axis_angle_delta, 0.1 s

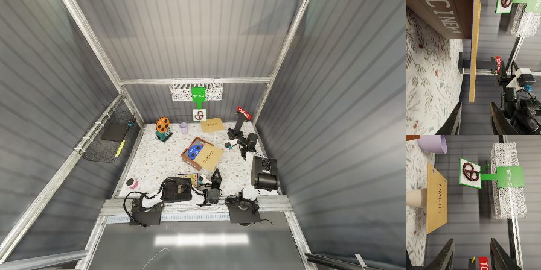R 428 -256 234, 78 63 -2, 3 0 100, 44. L 187 -155 94, 98 -21 0, 0 2 100, 34. Camera -135 -67 901, 63 1 -78, -2 -100 -2

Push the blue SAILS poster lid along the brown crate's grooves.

right position: 0.0 0.0 0.0; gripper: 4.4
left position: 0.2 0.5 -0.5; rotation: 0.73 -0.03 0.68 1.5; gripper: 3.4
